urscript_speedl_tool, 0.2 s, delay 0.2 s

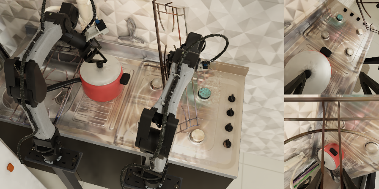R 106 811 676, -20 79 57, 12 60 -79, 32. L -159 813 759, 70 71 8, 32 -21 -93, 93. Camera 1112, 0 82 57, 100 0 0

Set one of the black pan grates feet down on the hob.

speedl(in_tool([-0.034, 0.008, 0.033, 0.02, -0.39, 0.56]), a=5) # right
rq_move(255) # right
speedl(in_tool([0.007, 0.006, 0.113, -0.42, 0.16, 0.39]), a=5) # left
rq_move(0) # left
